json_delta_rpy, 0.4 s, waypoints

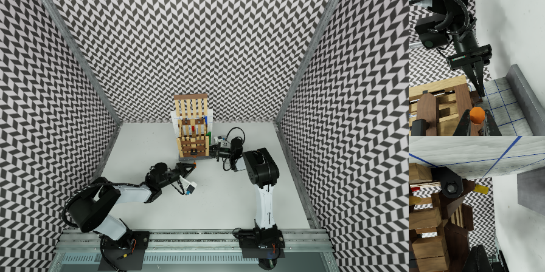R 417 -51 118, 21 98 -5, -9 -3 -100, 0. L 300 4 141, 55 -81 -21, 1 26 -97, 12. Camera -113 -59 887, 63 1 -77, 0 -100 -1

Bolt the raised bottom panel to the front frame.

{"right": {"position": {"x": 0.4, "y": -0.2, "z": -0.6}, "rotation": {"roll": 0.1, "pitch": -0.1, "yaw": 0.4}}, "left": {"position": {"x": 5.0, "y": -0.1, "z": -1.6}, "rotation": {"roll": 0.3, "pitch": 0.3, "yaw": 0.3}, "grip": 0.00}}
